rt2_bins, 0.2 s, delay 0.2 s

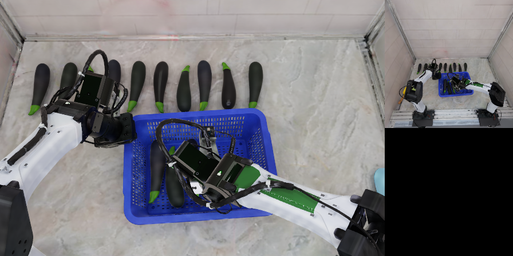R 255 -26 89, 40 6 -92, -7 100 4, 39. L 356 164 98, 23 -35 -91, -5 93 -37, 13. Camera 0 7 883, 43 0 -90, -1 -100 0

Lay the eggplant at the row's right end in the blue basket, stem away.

0 127 129 128 128 128 129 164 128 128 128 128 128 128 236
